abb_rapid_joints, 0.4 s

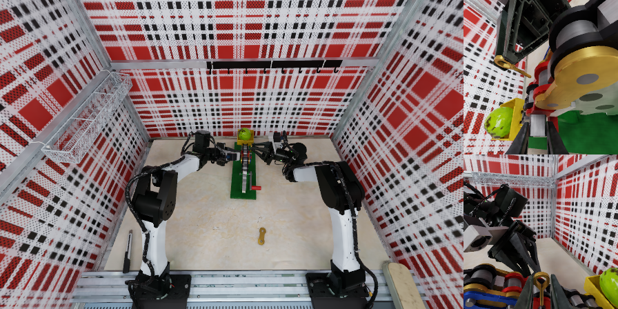R joints 13 132 76 73 -60 14, 489 -44 206, 27 95 15, 96 -27 0, 16. L joints -15 122 86 4 51 76, 491 33 162, 31 -89 -34, -69 4 -72, 18. Camera -50 52 806, 64 0 -77, -1 -100 -1
T_ROB_R: MoveAbsJ [13.1,132.4,76.2,72.7,-60.1,14.5], vmax, fine, tool0;
T_ROB_R: g_MoveTo 15.6;
T_ROB_L: MoveAbsJ [-15.3,121.7,85.8,3.9,50.8,76.3], vmax, fine, tool0;
T_ROB_L: g_MoveTo 17.6;

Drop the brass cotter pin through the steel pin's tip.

T_ROB_R: MoveAbsJ [13.1,133.5,76.4,72.9,-59.9,14.9], vmax, fine, tool0;
T_ROB_R: g_MoveTo 0.4;
T_ROB_L: g_MoveTo 2.6;
